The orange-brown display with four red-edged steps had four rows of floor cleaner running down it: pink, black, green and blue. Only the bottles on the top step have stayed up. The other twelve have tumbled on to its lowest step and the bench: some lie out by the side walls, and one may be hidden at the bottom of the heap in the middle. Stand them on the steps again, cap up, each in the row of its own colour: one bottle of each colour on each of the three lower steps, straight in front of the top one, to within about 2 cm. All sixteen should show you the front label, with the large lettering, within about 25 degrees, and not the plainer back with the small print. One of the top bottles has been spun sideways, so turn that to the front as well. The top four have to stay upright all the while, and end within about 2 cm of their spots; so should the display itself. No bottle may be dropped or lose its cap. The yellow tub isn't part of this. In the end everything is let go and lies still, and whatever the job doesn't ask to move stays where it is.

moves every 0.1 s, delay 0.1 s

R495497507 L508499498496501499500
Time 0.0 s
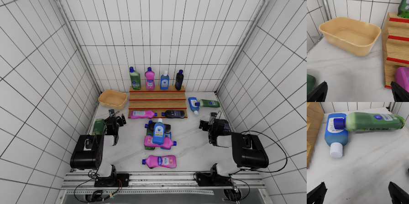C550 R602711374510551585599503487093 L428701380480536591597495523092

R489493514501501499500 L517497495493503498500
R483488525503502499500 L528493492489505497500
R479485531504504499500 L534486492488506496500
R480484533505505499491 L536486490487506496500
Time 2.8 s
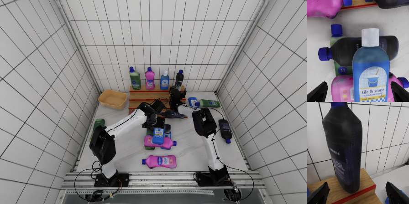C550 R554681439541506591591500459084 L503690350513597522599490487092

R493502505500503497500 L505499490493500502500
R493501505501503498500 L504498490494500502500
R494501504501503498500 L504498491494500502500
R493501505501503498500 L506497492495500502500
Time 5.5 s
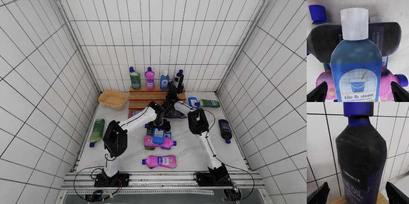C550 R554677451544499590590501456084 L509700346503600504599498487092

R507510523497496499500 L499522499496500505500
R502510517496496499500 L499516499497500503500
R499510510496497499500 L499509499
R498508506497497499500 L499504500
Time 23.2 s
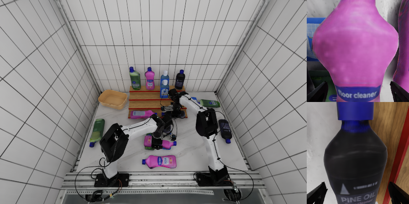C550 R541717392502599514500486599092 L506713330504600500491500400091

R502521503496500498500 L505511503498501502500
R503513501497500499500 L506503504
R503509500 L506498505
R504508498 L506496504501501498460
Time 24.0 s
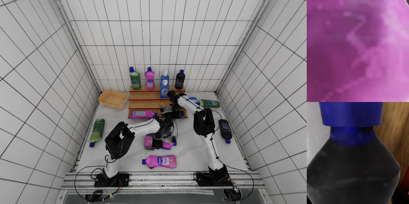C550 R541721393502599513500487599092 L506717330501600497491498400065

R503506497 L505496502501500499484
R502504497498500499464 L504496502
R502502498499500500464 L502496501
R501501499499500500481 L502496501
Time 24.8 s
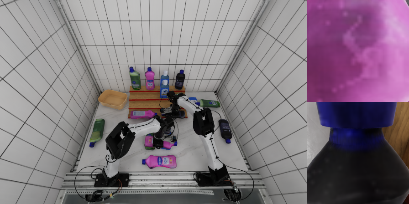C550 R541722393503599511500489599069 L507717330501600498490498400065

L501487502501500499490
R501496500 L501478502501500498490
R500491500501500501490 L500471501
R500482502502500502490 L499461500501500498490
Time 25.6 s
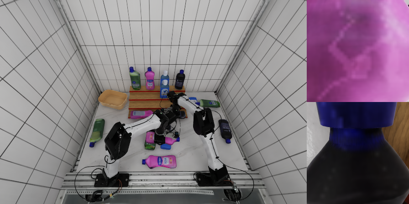C550 R542721391502600507500493600069 L510702333506600501491502400065

R494430514513499508490 L493453523514486487490
R493423515516502511490 L493459533517483485490
R493427514516502510490 L495472528514487488490
R494421516518505511490 L497475531515486487490
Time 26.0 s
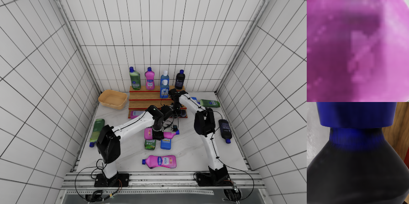C550 R542716392499600509500491600069 L508692337514598511502511401065

R494423520520511513490 L497477533516485486490
R494424523522516516490 L496474539518483484490
R494426527525519518490 L496468545522481481490
R495428529526521520490 L498463549524481480490
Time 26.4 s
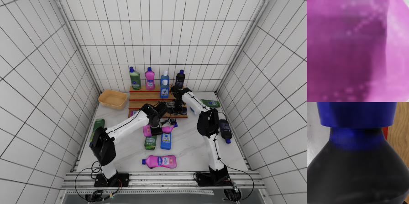C550 R542705394493598518512483598069 L506688346522595524519521404065

R494430531527521521490 L500462551525481479490
R492431534528522522490 L501460553526481478490
R492430536530521522490 L501460556527481478490
R490433533527516518490 L502464545523485482490
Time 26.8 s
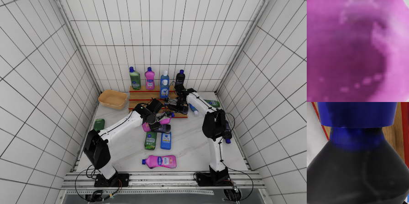C550 R544701397488594530533475591069 L505683356528587542537530412065

R489435530524510515490 L504467534519490485490
R490431533526512516490 L504462537521489484490
R493429534529515518490 L502459546525486481490
R494430531528513517490 L501460543523487482490
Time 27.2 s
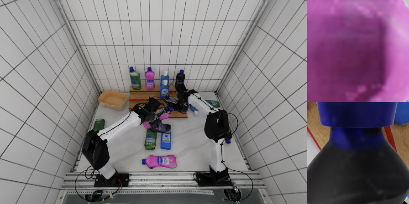C550 R543699400485592537542472586069 L505682362530582549545533417065

R494430529526509514490 L501461536521490485490
R493430529525506511490 L503461526518494488490
R492433527523504510490 L505463520516496489490
R494429529526509513490 L502460532520491485490
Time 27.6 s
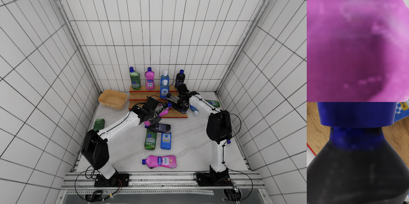C550 R544698402483589543550470581069 L504680367531577556552536423065

R495430527525508512490 L502460531520491486490
R497428531529512515490 L501456543524487482490
R498430534530514516490 L500454551526485480490
R500433535532517518490 L499452559529482477490
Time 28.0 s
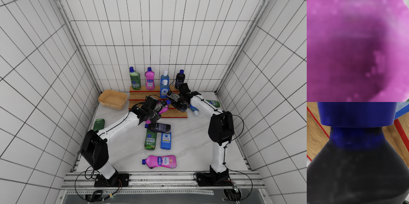C550 R543693404481584552557466575069 L504678372531571564559538429065

R502432538533519520490 L497451563530481476490
R500432534531515517490 L500457551526485480490
R498430531528510514490 L503465537520490485490
R496429528526507511490 L504472525516494489490
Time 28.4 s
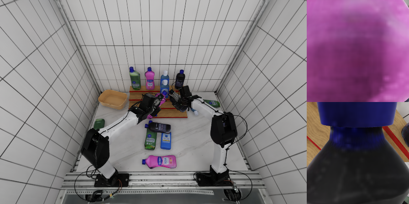C550 R545693407483577562569465563069 L502672384529556578574539444065

R496430524524504509490 L504474519514496491490
R499429526527509512490 L501472532518491487490
R499431524526508512490 L500473531517492488490
R500431527529511515490 L498469542521488484490
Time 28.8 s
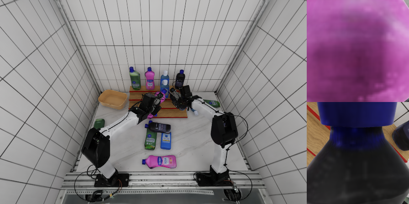C550 R545688410483571569574463556069 L503671388528551581578538450065

R501436528530513517490 L494467547523485482490
R503440529531516519490 L493463554527482478490
R505440529532518521490 L490463556528481476490
R505434530534518522490 L488462555530481475490
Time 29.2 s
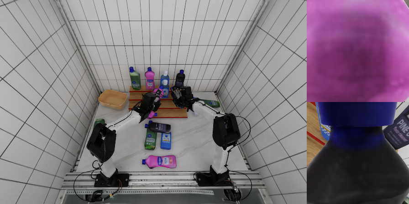C550 R547687413486561578584465542069 L501673400521540589587534464065

R503432527532514519490 L491458541526485479490
R503429526533514519490 L490455538527486478490
R504431525534515519490 L490451536527487477490
R504436521531513517490 L493449531526489479490
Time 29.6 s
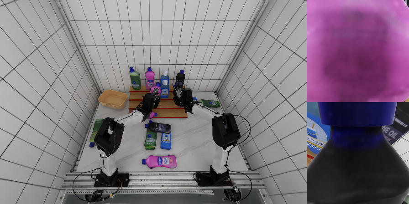C550 R549684417491550586591469528069 L499676408513531594593528477065

R505439520531513518490 L491451530524490481490
R504442520533514519490 L491451527524490481490
R505446520534516521490 L492448527525491481490
R505451520535516521490 L492450525524491482490
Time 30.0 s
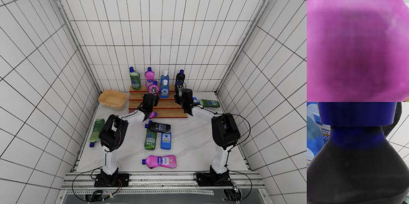C550 R552680420497537593596475513069 L497678415508524597597520487065

R502457516529512517490 L493451519522493485490
R501461513527510516490 L493452516521494486490
R501460510525509515490 L493452515521495486490
R501458510526508514490 L494453516520495486490
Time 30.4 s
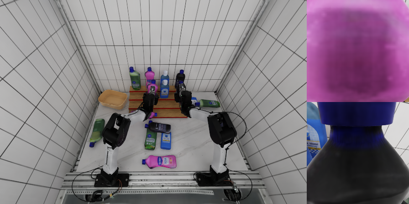C550 R554679423505524597599484499069 L495678419504519598599515493065

R500460508524507513490 L493455516520495486490
R500463506523506512490 L493456516520495487490
R499465505521506511490 L492457515520495487490
R498466503520504510490 L494456513519495488490
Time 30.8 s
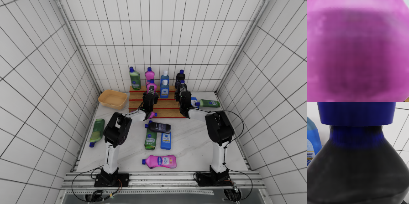C550 R555678425509516598599489492069 L494678421502516599599511496065

R497466503518503509490 L495454510518496489490
R496465502517502508490 L496452508518497490490
R496465502516502507490 L497452507518498491490
R495466502516502507490 L497453507518498491490
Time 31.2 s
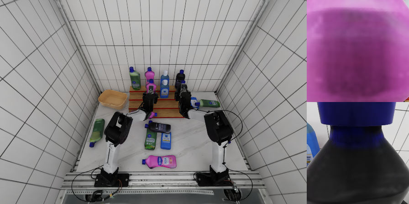C550 R556678425512513598599492489069 L494679422501515599600508498065

R496468502515501507490 L497453507517498491490
R497470502514500506490 L497456506516498492490
R499471502512500505490 L497463504514498493490
R501474502510501504490 L498474502511499494490
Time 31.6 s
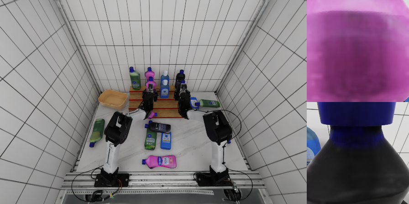C550 R554675425512508599599495489069 L493671424499507600600504501065

R501479502508500503490 L500483500508500496490
R500483502506500502490 L501488500505500497490
R499489501504500501490 L501492500504501498490
R499495501 L501497500
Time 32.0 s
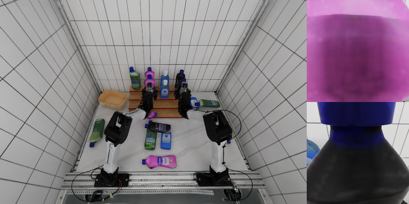C550 R555670426512501599599499488069 L493667425498500600600501502065

hold
R500503500 L501502500
R500503500 L501504500
R500504500 L501505500
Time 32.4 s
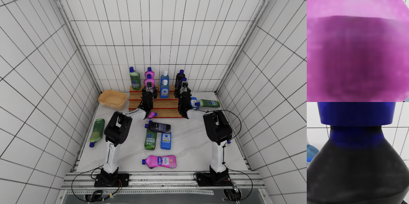C550 R555669426513500599599500487069 L493666425498499600600500502065

R500503500 L501505500
R500503503 L501505503
R500504506 L501503506
R500503513497499499490 L500502514498502501490
R501504519496499499490 L500499521499503501490
R501510523495499499490 L500503527498504500490
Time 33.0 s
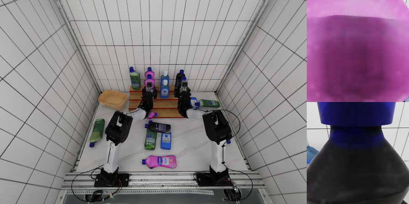C550 R554668428513499599599500487069 L493667427499499600600500501065

R503517526494499499490 L501509528498505500490
R504529525493500499490 L503524527497506501490
R504539524493499498490 L504535525496506502490
R502543518493499499490 L506540519496506502490
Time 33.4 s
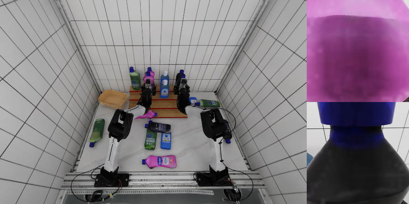C550 R554672437514501599599499486069 L491672438502499600600499498065

R501542514494498499490 L506538514497505501490
R501530508496499500490 L506524507500504500490
R501518505 L505509503503503498490
R502512502499499501490 L505511501499502500490
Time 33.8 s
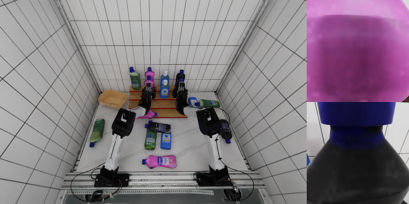C550 R554684440513507599599496487069 L492683441505502600600501495065

R502520501496499500490 L504521500496501501490
R503529500493499499490 L503530499492501503490
R503537499490499498490 L503538499490501504490
R503542498488499497524 L503544498488501505528
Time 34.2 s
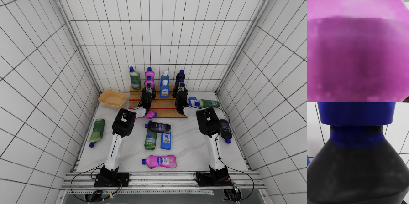C550 R554684440513506599599497487069 L492683441505501600600500495065

R503547498487499496524 L503549497486501505528
R503551497485499496517 L502553497485501506522
R504560496482499495500 L502562496482501507500
R503559492482499494500 L502560492482501507500
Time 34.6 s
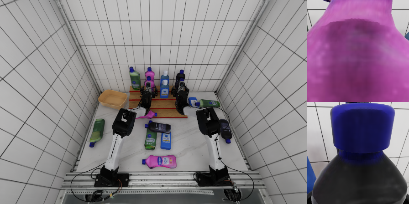C550 R554681440513502599599499487092 L492681441505497600600499495091

R503555488483499495500 L502556488483501507500
R501546480485499495500 L502548480485501506500
R500538473486499496500 L501541473486501506500
R500521466490500497500 L500525466489501505500
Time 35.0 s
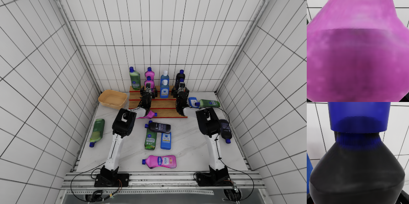C550 R555684438513503599599498487092 L491683440505498600600499495091

R496502463494499499500 L501504462493500503500
R495494461496500499500 L503494460496500502500
R497498462496500499500 L503496461496500501500
R497508462492499496500 L498506462491501506500
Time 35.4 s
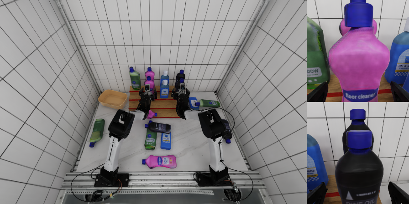C550 R552673427511496599599502489092 L491672429506491599600496494091

R495517462487497493500 L494515464486502510500
R490526464481493487500 L490525468479504517500
R486533466476490482500 L489532472474506523500
R483545469471487477500 L489546474469509528500
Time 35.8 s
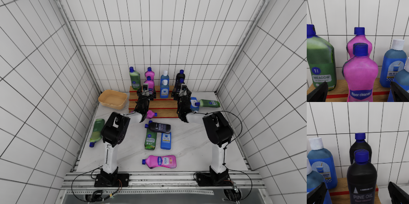C550 R550665419508493599600502492092 L489662420507489599600497492091

R481558470467485474500 L487561475464510531500
R485566477469488477500 L490572481466508526500
R491569483472492481500 L496576485470506520500
R496568487475495485500 L502576487473505516500
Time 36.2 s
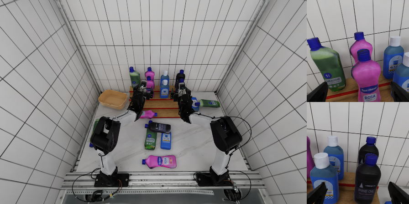C550 R545662413497502600599489503092 L485658416514500599598513486091

R500565488478496488500 L502572487475504513500
R495563480475492484500 L494567480473505517500
R490564472471489480500 L486565473469508521500
R485558466470485478500 L478558468467509525500
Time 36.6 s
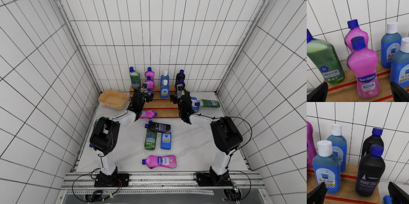C550 R544669411493513599598482509092 L485666414518513598596521480091

R482550461471483478500 L473547465468511525500
R482553458471482477500 L473547463467512526500
R482559457469482476500 L475551463466513527500
R482562457468482475500 L476552463466513527500
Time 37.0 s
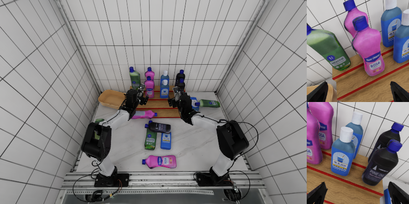C550 R536670403481527594592471527092 L475667408520531593588535469091

R482561456469482475500 L475549461466513526500
R483554456470483476500 L474546458466514525500
R485550455471483476500 L473543455466514524500
R488547454471483476500 L473542452466514524500
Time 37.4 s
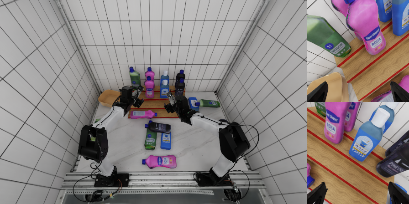C550 R529677396473545585581463545092 L469671405520549585577545455091

R491549453471483476500 L473541450465514523500
R493552451470482475500 L472540448465515523500
R494555449469482474500 L471540448465515522500
R495559448468482474500 L471543447464515521500
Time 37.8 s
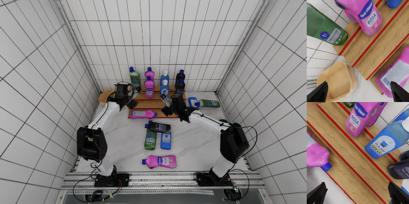C550 R520677387467560573565459564092 L459671398516567573560552439091

R502559456472487477500 L481546453467511516500
R504562454471487476500 L482547453466511515500
R504559452471487476500 L483545454467510513500
R499555449470484475500 L480540456468509513500
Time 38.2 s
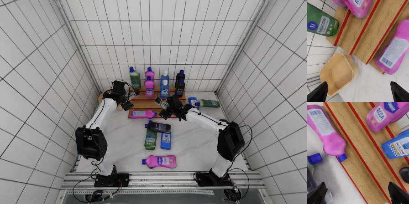C550 R515683381467573560551461577092 L454674393512578561546551427091

R500554446470484475500 L480537457470507512500
R504554446470485474500 L483535457471507511500
R513550453473489477500 L488534460474505509500
R516547456475491479500 L487533460474505509500
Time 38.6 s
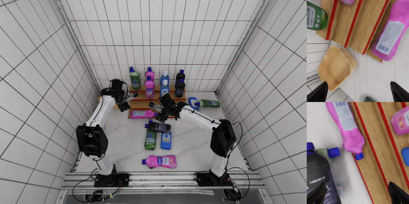C550 R508687374469584545534466587092 L449676390508584553537547420091

R518544458477492480500 L486532460474504509500
R516541459478492481500 L484530461473504509500
R514540459478492481500 L484530460473504509500
R517538463479494483500 L488529461475503507500
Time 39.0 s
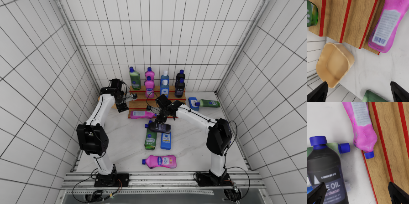C550 R507690370472588537526470592092 L446677389504588548531544416091

R518537465480495483500 L492529462477502505500
R519536465480495483500 L495527465478502504500
R518535465481495483500 L495526467479501503500
R517535464481495483500 L496526468480500502500
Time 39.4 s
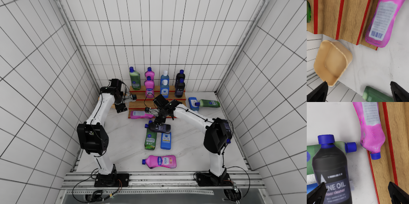C550 R505691368474591533521472594092 L445677387503589545528542414091

R518535463480495483500 L496526467480500502500
R519534464481495483500 L496523469482500502500
R521533467482496484500 L497519471484500502500
R523532469483497485500 L498514475487500501500
